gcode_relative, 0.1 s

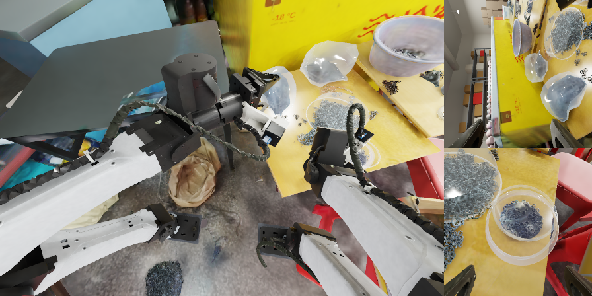R 255 -343 75, 41 -70 -59, -79 -60 16, 93. L 308 -83 302, 60 -77 -21, -14 16 -98, 69. Camera 44 -36 548, 43 15 -89, 12 -99 -11

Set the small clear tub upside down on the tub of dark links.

T1 G91 G1 X0.0 Y0.0 Z0.0 A0.0 B0.0 C0.0 S93.2
T2 G91 G1 X0.0 Y0.0 Z0.0 A0.0 B0.0 C0.0 S69.1
